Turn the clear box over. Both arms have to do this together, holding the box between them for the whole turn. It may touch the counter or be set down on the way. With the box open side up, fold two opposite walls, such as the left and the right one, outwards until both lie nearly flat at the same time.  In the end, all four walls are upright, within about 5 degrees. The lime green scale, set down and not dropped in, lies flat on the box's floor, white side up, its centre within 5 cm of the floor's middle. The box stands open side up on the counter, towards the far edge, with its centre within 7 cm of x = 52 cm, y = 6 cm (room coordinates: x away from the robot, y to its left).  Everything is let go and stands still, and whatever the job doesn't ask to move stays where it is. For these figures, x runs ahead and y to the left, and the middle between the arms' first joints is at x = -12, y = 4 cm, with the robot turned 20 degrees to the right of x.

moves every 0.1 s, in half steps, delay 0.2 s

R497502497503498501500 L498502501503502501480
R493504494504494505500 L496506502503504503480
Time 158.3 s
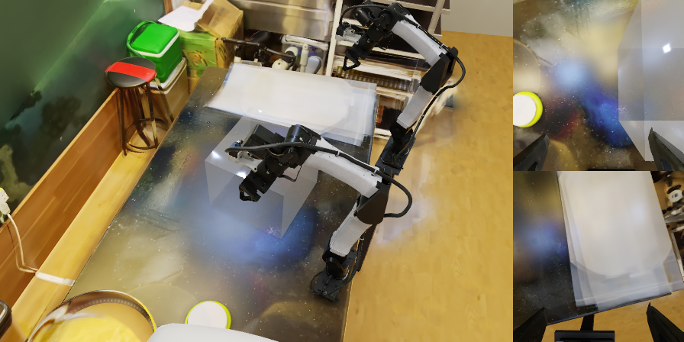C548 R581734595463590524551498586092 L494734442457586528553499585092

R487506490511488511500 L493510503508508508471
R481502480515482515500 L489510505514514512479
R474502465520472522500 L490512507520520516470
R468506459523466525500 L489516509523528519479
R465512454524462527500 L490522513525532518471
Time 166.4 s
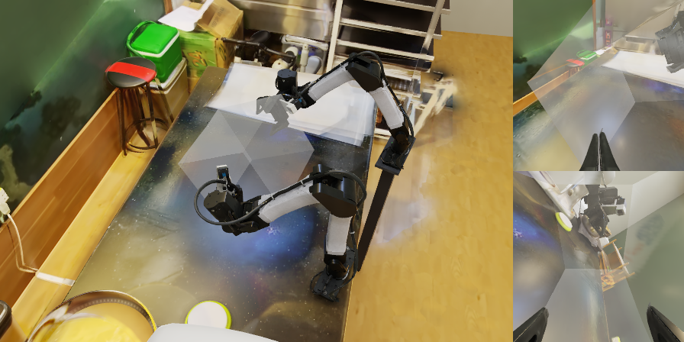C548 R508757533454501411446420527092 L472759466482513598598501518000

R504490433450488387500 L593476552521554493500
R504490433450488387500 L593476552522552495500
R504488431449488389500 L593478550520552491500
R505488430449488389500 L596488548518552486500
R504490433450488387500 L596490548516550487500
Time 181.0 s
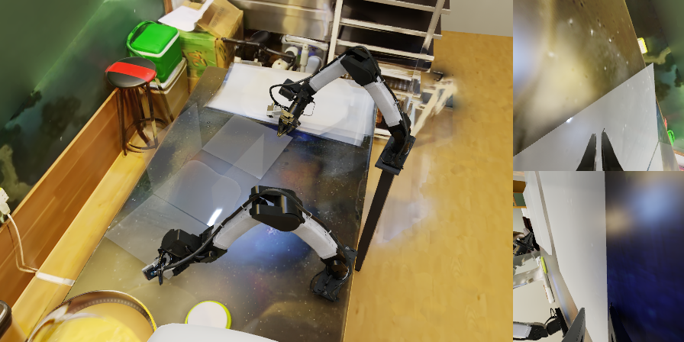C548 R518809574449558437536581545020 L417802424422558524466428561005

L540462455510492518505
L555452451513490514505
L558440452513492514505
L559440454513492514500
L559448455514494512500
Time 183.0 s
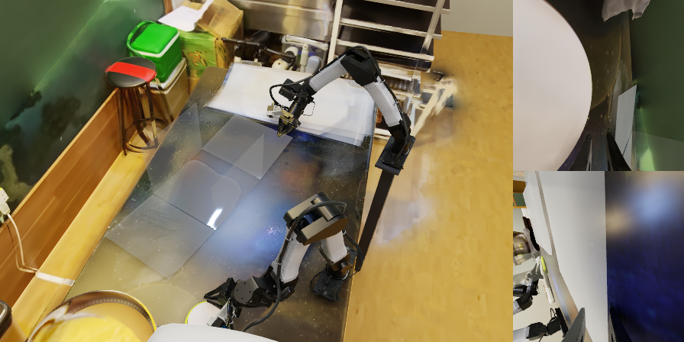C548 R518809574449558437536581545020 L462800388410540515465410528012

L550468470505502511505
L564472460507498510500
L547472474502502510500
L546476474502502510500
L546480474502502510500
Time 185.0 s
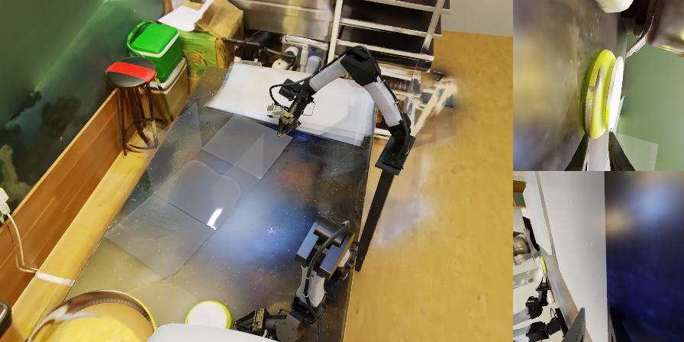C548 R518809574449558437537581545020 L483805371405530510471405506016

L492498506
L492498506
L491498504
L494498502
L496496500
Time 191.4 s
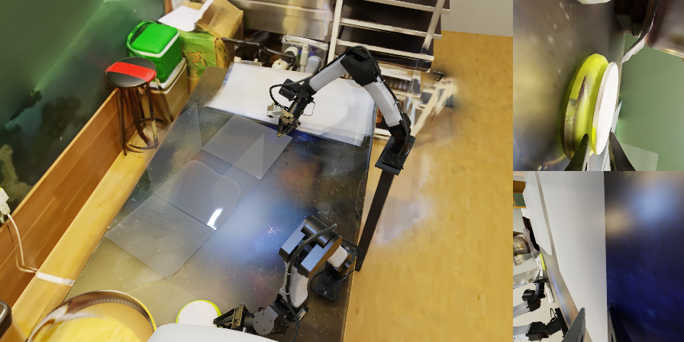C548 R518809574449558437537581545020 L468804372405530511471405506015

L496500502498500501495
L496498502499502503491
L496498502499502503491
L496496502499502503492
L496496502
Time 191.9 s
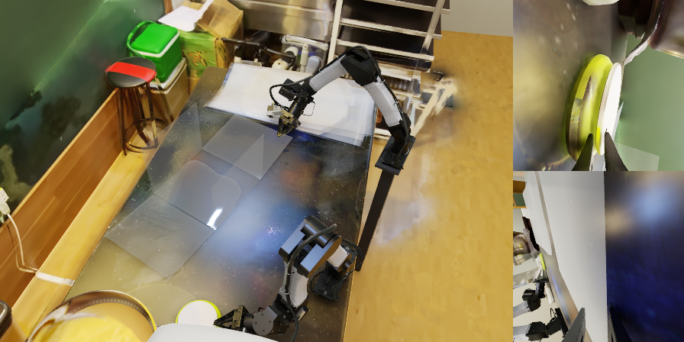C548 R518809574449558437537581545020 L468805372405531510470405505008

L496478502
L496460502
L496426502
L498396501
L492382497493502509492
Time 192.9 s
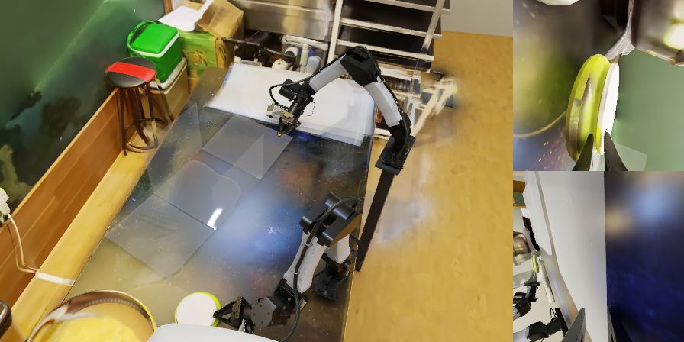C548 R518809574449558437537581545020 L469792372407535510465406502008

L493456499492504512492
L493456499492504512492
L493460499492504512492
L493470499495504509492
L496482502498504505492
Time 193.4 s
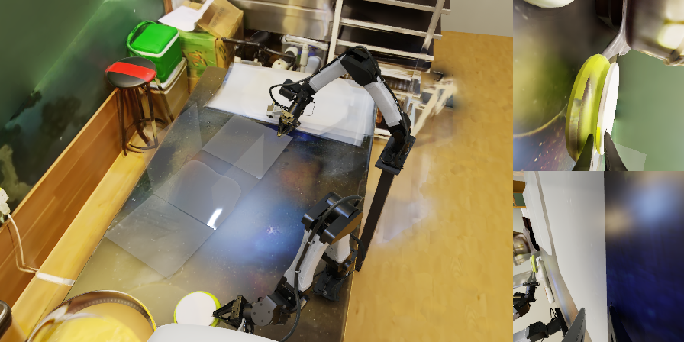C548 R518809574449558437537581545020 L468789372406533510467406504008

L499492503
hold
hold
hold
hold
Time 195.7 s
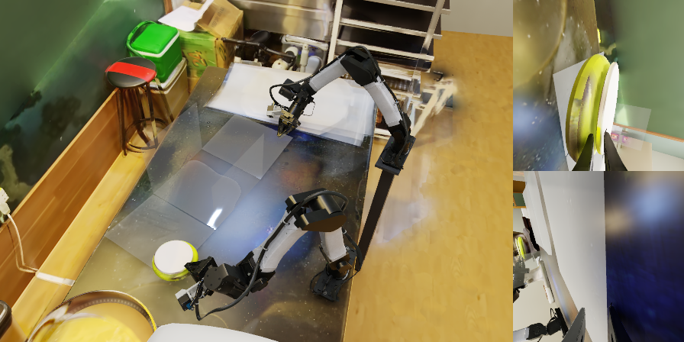C548 R518809574449558437537581545020 L446781405419530550477405520008

L469524561500524496492
L469524561500524496492
L468528563500526494492
L458526576500530494492
L472528562500526496492
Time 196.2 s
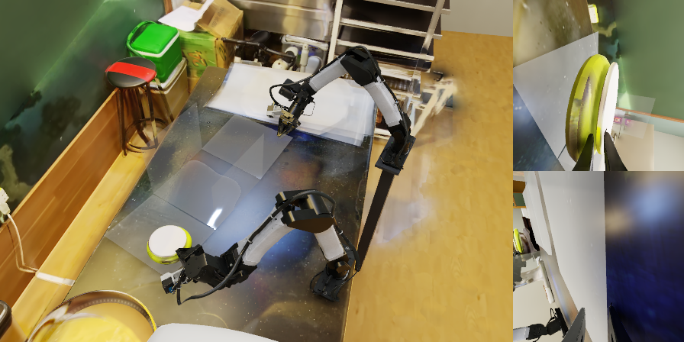C548 R518809574449558437537581545020 L438780418429531563480405524008

L472526562498526496492
L468528563500528496492
L461526577498532496492
L474528563499526498492
L489530567499528498492
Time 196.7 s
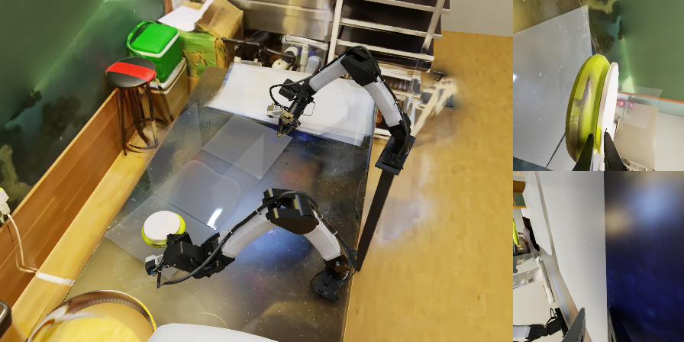C548 R518809574449558437537581545020 L430780430441533574482406528008

L498532572500530496492
L500536582501534497492
L517538591501534497492
L529540590501534497492
L539540588501534497492
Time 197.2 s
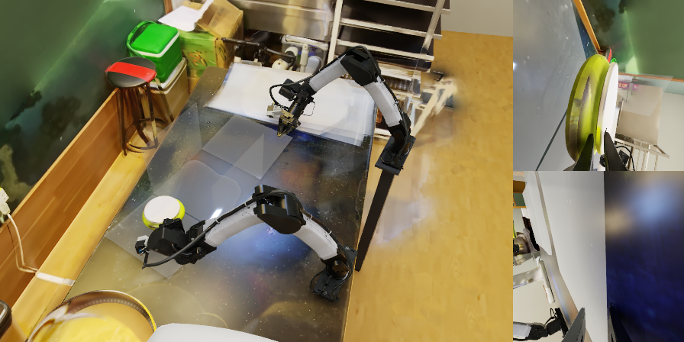C548 R518809574449558437537581545020 L427780445456534583488406532008

L529538564501526497492
L531540563501526497492
L532540567503526497492
L538542580503530497492
L535540568502526495492
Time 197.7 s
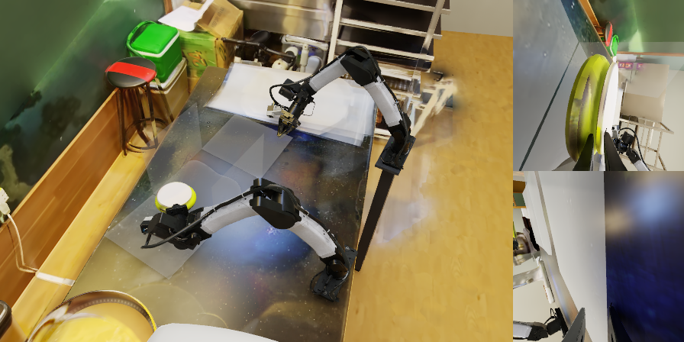C548 R518809574449558437537581545020 L432781460471534589495406534008

L538544569502526495492
L537546567502528495492
L539548572501530493492
L546558578502530495492
L548562578503530497492
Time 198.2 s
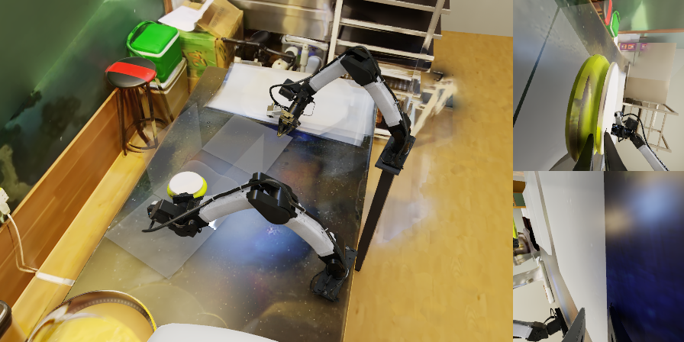C548 R518809574449558437537581545020 L438784474486535593500406535008

L541560561502526495492
L532566545502520495492
L525568533502516495492
L521564524504512494492
L518564516503510492492
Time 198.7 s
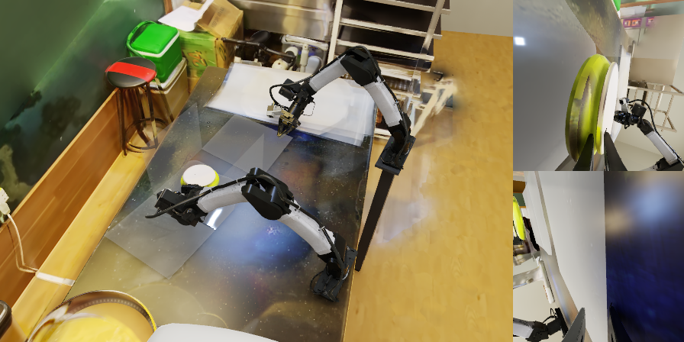C548 R518809574449558437537581545020 L445790487501535594506406535008

L515560511503508492492
L514560507503506492492
L511556506503506492492
L516552506502504490492
L516548506502504490492
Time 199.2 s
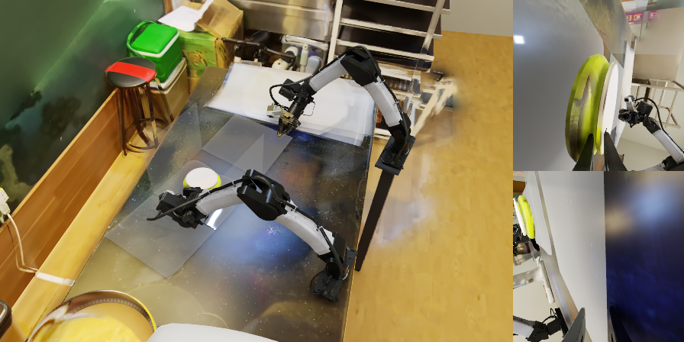C548 R518809574449558437537581545020 L445796489503535594508406535008

L518548506502504490492
L521556504501504487492
L523560503500504485492
L523560503500504485492
L523554503501504487492
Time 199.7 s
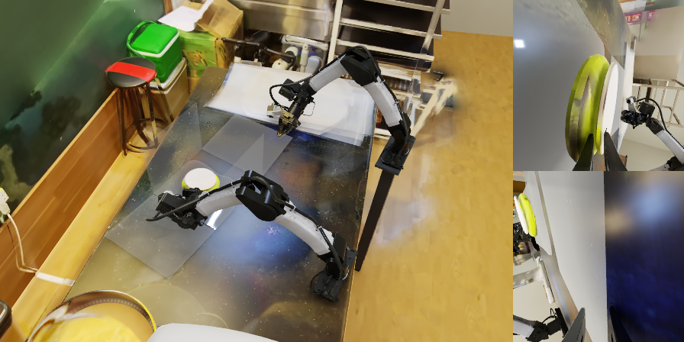C548 R518809574449558437537581545020 L444797489502534594510406534008

L523546503501504487492
L523546503501504487492
L525546503500504485492
L525546503500504485492
L522540501501504487492
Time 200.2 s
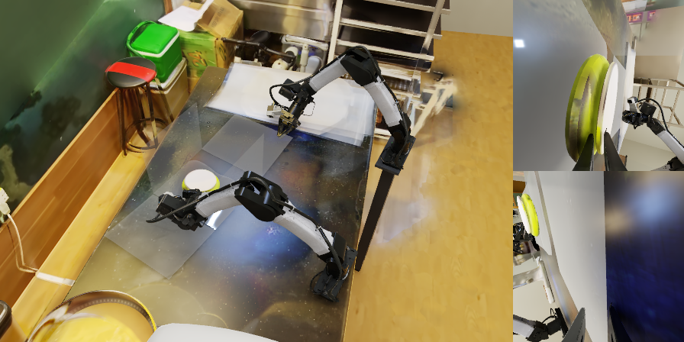C548 R518809574449558437537581545020 L444799489503534594510406534008

L518528501501502491492
L513520499498500494492
L506518500
L501516497
L499514498
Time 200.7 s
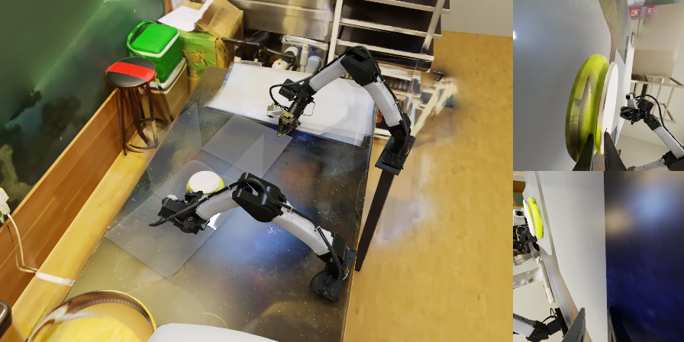C548 R518809574449558437537581545020 L447802490506531595506405531008

L499514498
L499514498
L499514498
L499514498
L499514498
L499512498
L499510498
L499512498
L499510498
L501510497
L499510498
L499510498
L499510498
L499510498
L499508498
L499508498
L499508498
L499508498
L499508498
L499508498
L499506498
L499506498
L499506498
L499506498
L497504499
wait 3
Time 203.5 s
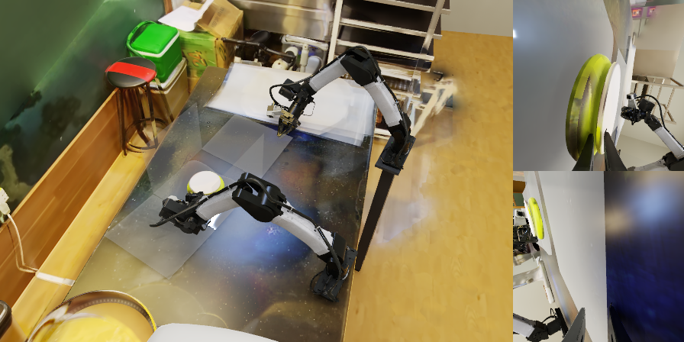C548 R518809574449558437537581545020 L447803490506532594505405532008

L498500501500500500509
hold
L497498499501500502514
L497494499
L498498496
L497504493500498500495
L493504488
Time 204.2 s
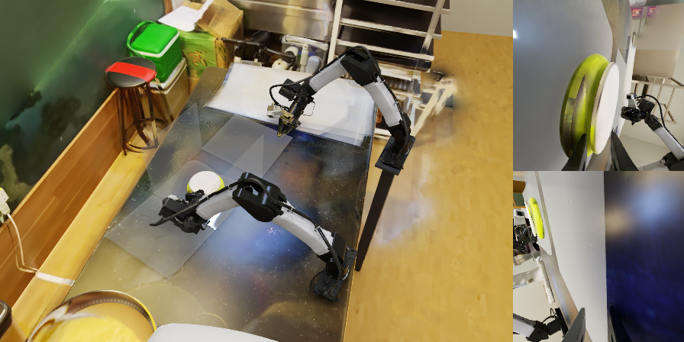C548 R518809574449558437537581545020 L447803490506532594506405532020

L490504482500496500500
L485494474502496499506
L481490465502494499506
L472478449503488501513
L467470432503482501510
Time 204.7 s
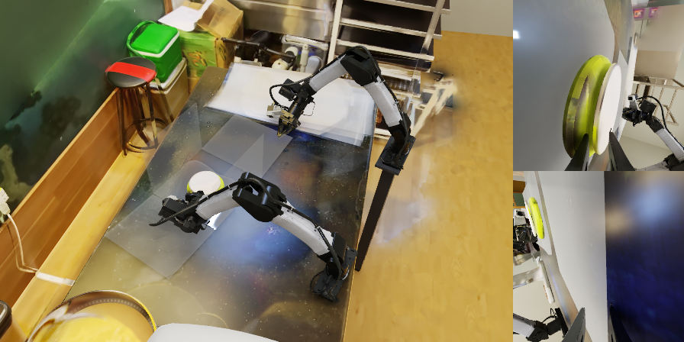C548 R518809574449558437537581545020 L447803490506534594505406533018

L466462410503474501514
L471424410514474503510
L470416404514470503506
L470412398515468500511
L473402401516470502510
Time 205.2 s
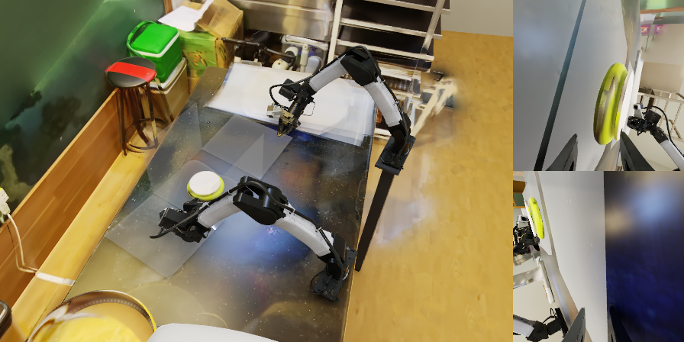C548 R518809574449558437537581545020 L444806479494539592500408539037

L474398402517470504505
L480402426518478507500
L482396427521480509513
L483390425522482510514
L484388411520480511507
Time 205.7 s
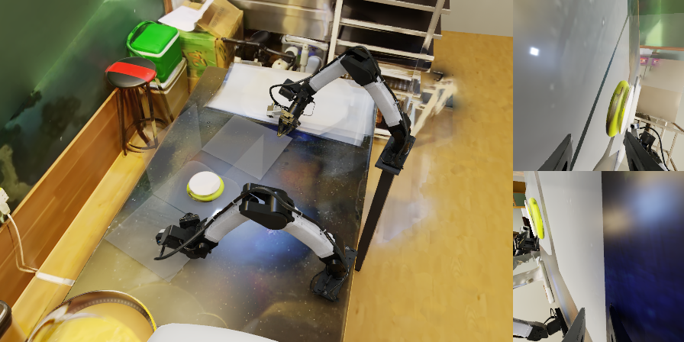C548 R518809574449558437537581545020 L440804461474542587489409541050

L487394427521486513500
L490394430521490515514
L494396429522494517514
L497398415523494519508
L500406428520498517500
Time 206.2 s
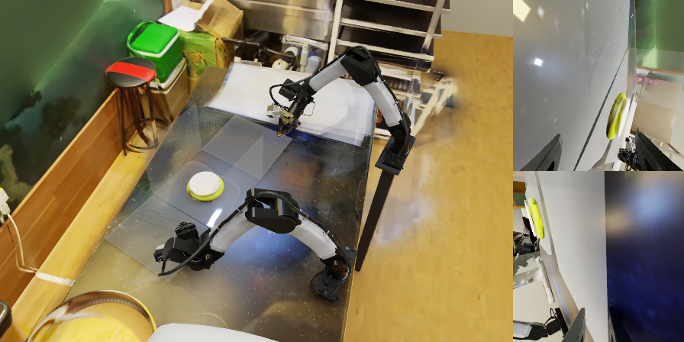C548 R518809574449558437537581545020 L437802447461544581481410539069

L504406431521500519515
L505408430520500522514
L503410414518498523507
L504418427517498521500
L502422428516498523505
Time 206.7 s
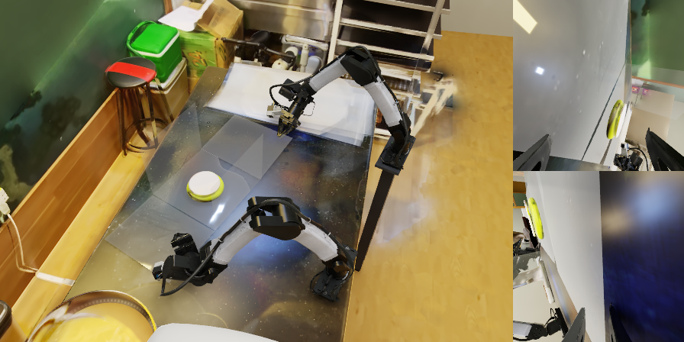C548 R518809574449558437537581545020 L436800432454542578477409536086

L499424426517498525505
L502422432519502525500
L501444445518504523500
L496466460519506525500
L491484480518508523500
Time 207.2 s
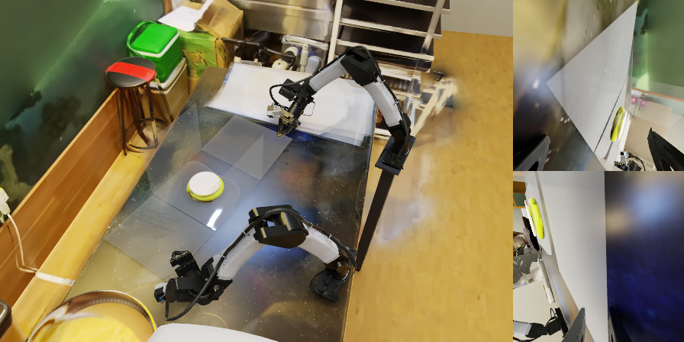C548 R518809574449558437537581545020 L437801416446543573473410534091

L494502485517508519500
L494506492514506512500
L494512496511504506500
L487514499507502501500
L482514503
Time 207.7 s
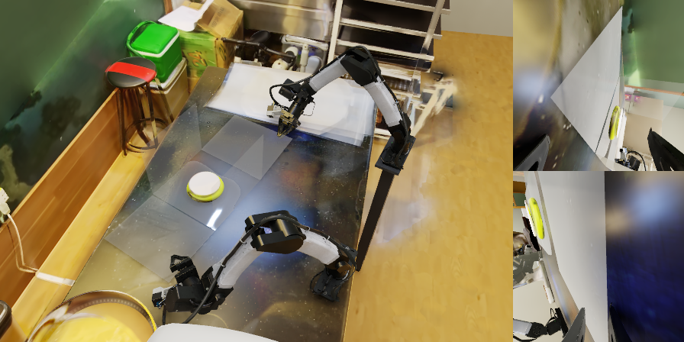C548 R518809574449558437537581545020 L436800414445533576484406529090

L477514507
L476514515
L475514517
L478514520
L485514517
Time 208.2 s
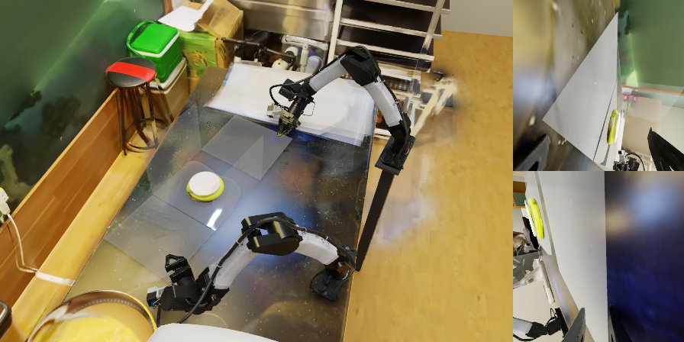C548 R518809574449558437537581545020 L431800415444531576485405528090

L489514515506502498500
L490514517506502498500
L490514517507502495500
L494516518507504495500
L494516518507504495500
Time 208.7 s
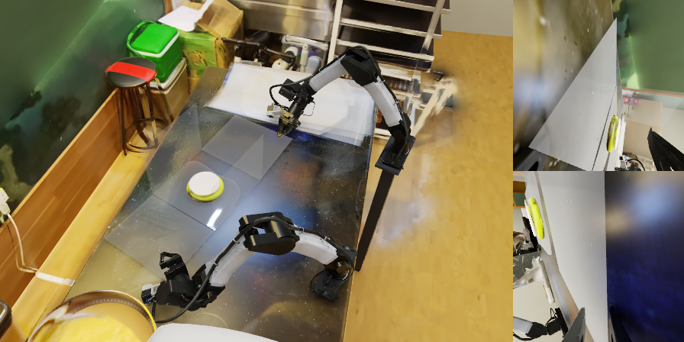C548 R518809574449558437537581545020 L427800416442532575486405529090

L493514520506504498500
L497514519506506498500
L503514516507506495500
L506516515507506495500
L507514512507506497500
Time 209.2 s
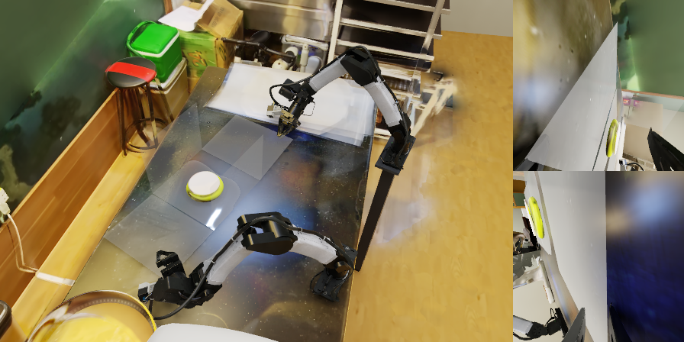C548 R518809574449558437537581545020 L424800418442532575486406529090

L507514512507506497500
L510516513507506495500
L510514513507506495500
L510514513507506497500
L509514511507506497500
L510516513507506495500
L510516513507506495500
L510516513507506497500
L510514513507506497500
L510516513507508495500
L512516512507508495500
L509514511507508497500
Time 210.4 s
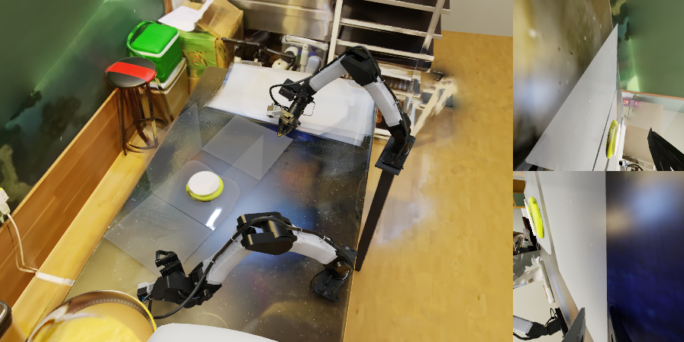C548 R518809574449558437537581545020 L424800418441532574485406529090

L512514512506508500500
L511514511506508500500
R498492496 L514504512511508500500
R498482494501502502500 L515496511513510501500
R495460489499506503505 L519470509522512506500
R493440483499510503505 L523446508531514511500
R490416476500512504507 L528422505539518514500
